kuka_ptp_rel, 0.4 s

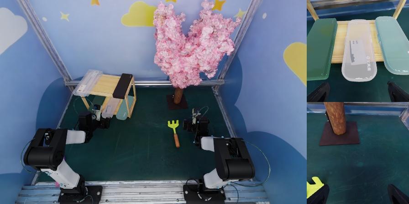R joints 1 87 26 29 3 -1, 380 -307 75, 84 -5 -54, -2 -100 5, 92. L joints -1 98 34 31 9 6, 418 266 70, 83 -18 -52, -22 -98 0, 91. Camera -127 -46 885, 63 -1 -77, -1 -100 1

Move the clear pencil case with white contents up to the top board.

L: PTP_REL {A1 -0.75, A2 7.52, A3 5.37, A4 3.64, A5 -0.72, A6 -0.84}
L: GRIP(92.0)
